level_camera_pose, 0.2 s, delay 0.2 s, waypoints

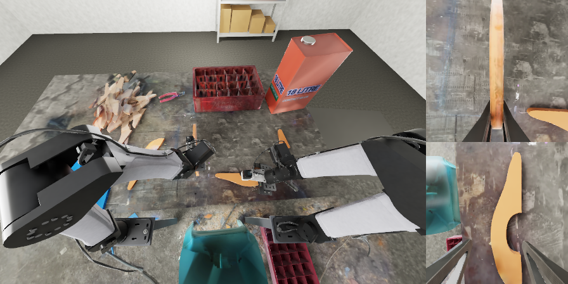R 197 632 130, -43 90 -1, 2 2 100, 81. L -71 610 213, 4 91 41, 99 -9 11, 14. Camera 683, 2 89 46, 100 -2 0
R549658283457590499502502600081 L482652303504591541599491511014

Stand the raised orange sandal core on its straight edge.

R550661282459591499500501600082 L476656302496591541599499514000
